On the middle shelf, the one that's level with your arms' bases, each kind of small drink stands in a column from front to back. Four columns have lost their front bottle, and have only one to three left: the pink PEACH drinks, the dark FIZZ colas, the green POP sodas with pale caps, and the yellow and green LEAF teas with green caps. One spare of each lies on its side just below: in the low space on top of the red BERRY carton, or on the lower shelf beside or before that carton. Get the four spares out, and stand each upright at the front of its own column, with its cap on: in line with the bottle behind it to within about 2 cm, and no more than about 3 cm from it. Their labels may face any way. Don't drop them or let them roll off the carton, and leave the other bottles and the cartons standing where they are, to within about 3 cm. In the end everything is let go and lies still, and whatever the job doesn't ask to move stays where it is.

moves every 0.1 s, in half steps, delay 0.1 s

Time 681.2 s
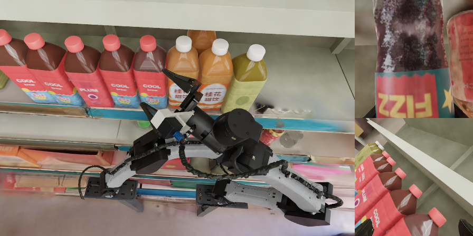C561 R488588320421470554555428541091 L543693348498550586400497500062

L500536504500500506490
L500534504501500508490
L500534504501500508490
L500532504500500506490
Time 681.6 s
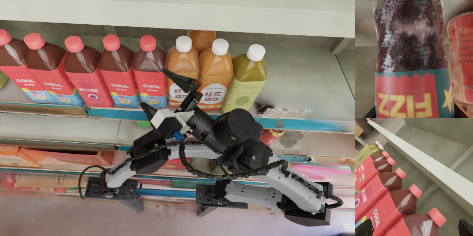C561 R488588320421470554555428541091 L543694348499550587400497500062

L500530504500498506490
L498526502
L498516502
hold
